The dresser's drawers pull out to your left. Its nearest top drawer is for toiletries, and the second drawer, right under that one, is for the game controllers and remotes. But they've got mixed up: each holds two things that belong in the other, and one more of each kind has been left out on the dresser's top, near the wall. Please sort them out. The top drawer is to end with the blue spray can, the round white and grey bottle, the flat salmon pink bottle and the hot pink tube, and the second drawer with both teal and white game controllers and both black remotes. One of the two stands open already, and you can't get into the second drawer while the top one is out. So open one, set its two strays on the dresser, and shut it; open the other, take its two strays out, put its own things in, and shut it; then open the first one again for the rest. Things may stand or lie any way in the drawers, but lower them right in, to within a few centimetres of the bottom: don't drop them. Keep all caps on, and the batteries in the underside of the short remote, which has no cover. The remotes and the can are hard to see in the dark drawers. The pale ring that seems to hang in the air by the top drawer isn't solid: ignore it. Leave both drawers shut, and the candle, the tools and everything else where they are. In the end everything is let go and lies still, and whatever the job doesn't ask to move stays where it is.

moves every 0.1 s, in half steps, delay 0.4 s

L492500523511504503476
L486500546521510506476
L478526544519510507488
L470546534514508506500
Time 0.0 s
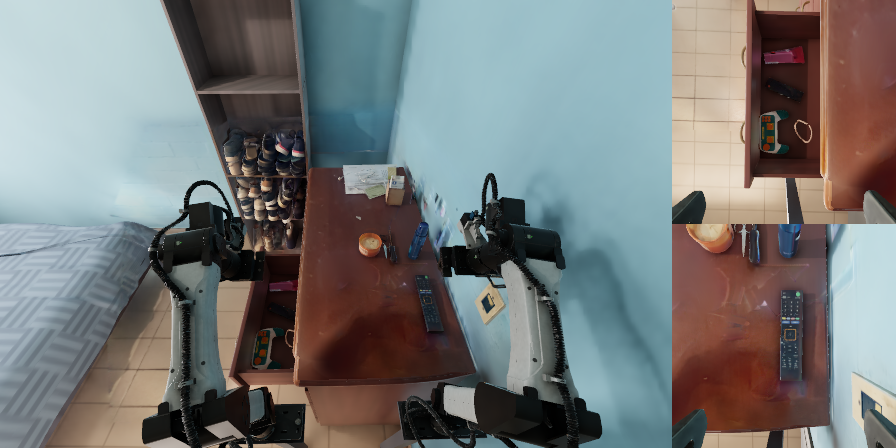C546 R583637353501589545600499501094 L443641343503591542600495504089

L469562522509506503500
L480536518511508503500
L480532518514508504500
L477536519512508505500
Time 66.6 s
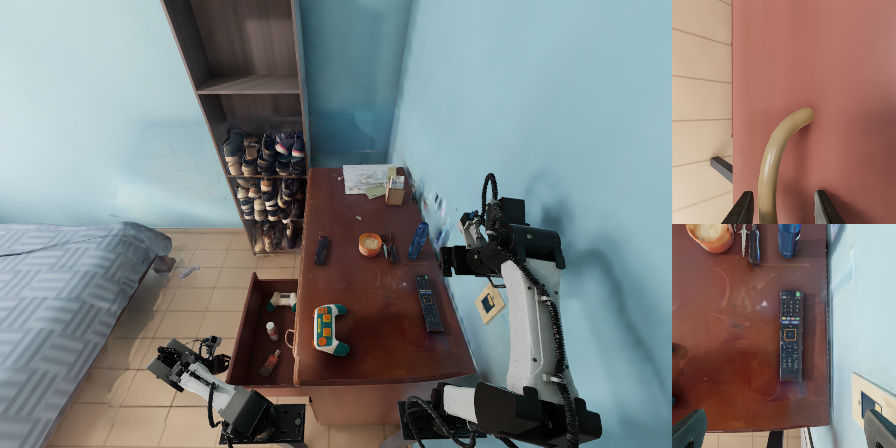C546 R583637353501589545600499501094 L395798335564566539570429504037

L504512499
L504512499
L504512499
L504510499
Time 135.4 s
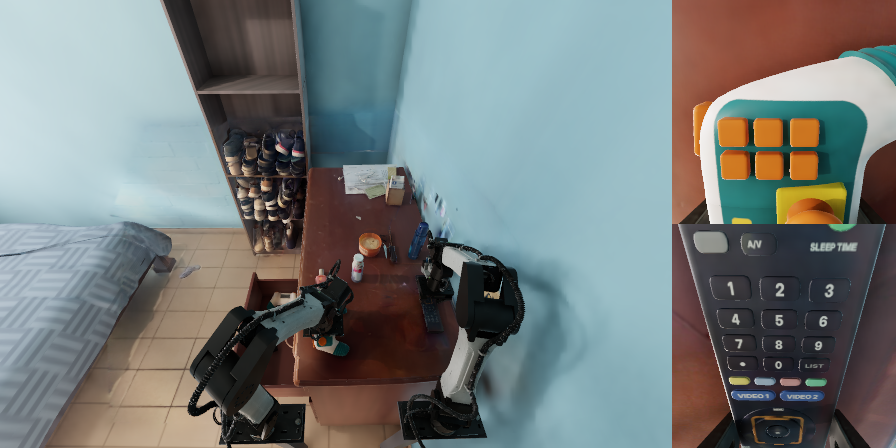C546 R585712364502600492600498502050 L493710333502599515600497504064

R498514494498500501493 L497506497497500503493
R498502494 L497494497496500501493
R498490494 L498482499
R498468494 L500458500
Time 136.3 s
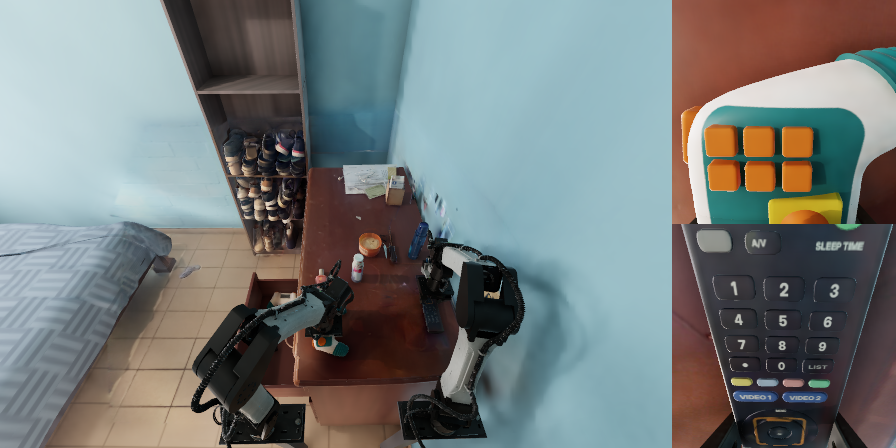C546 R585711364502600491600498502050 L492708332500599513600499504063

R499466496 L508460512508500493490
R499466498 L510462514508500493490
R500468500 L510472512508500493490
R501474504 L506488505
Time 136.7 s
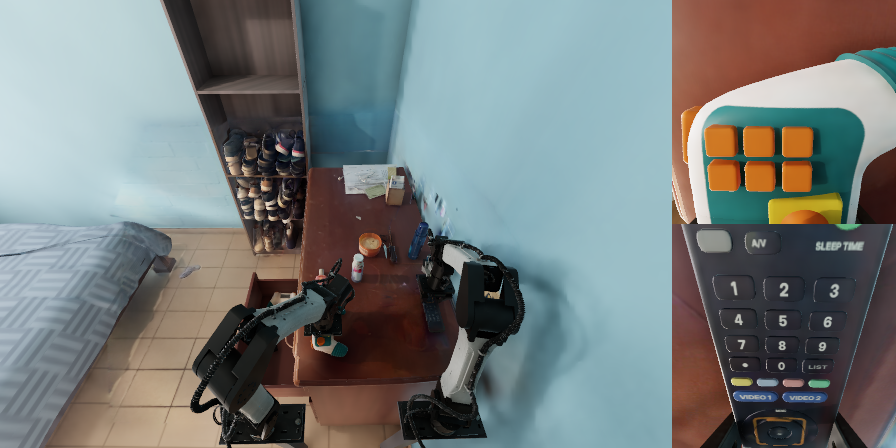C546 R585709364502599489600498502050 L492706331499599510600501504063

R501484504
hold
hold
hold
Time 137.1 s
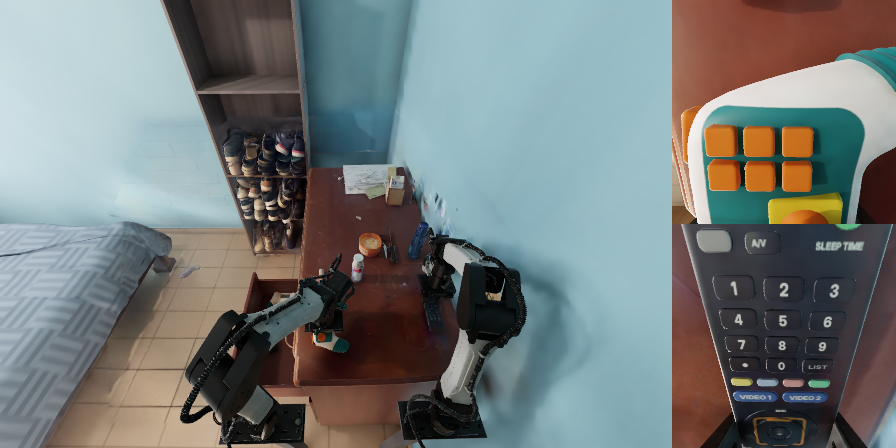C546 R585705364502600491600498502050 L493701333502599515600498504063

hold
hold
hold
hold
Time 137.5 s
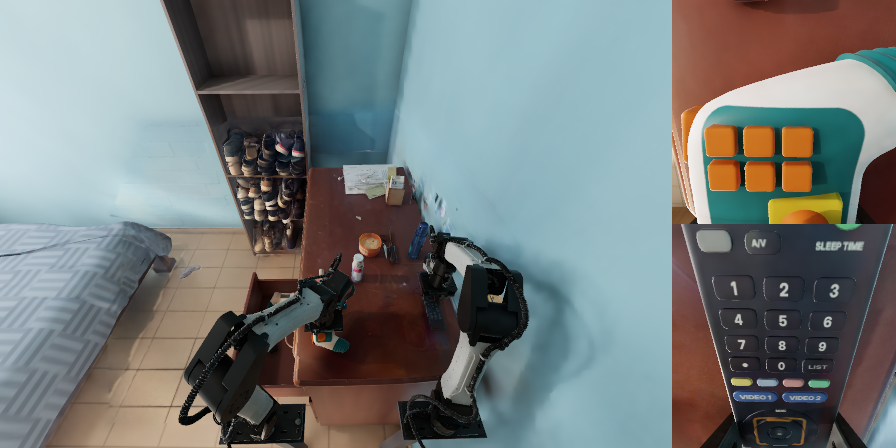C546 R585705364502600491600498502050 L493701333502599515600498504063

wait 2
L499504498
R495492489496506499490 L489496491494506502490
R489480478492512500490 L480490487493514504490
R471458471490520501490 L453484491492516502490
R456436469492526500490 L426478495494516500490
R448426474494526502490 L416478498496514499490
R434428474498526501490 L415484496496514501490
R423436473498528501490 L420490497496516501490
R418442470498532501490 L416492500498514499490
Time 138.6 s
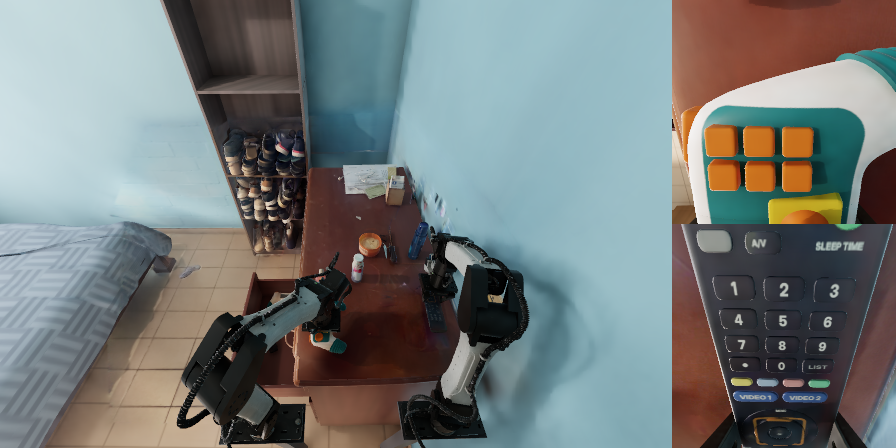C546 R583700360502599487600497495050 L486699334503599514600497501063

R437456477499526502490 L441494499498514499490
R435464477499530502490 L446498508502512499490
R430468475498532501490 L444502516506512498490
R412466472498534501490 L431504527508508498490
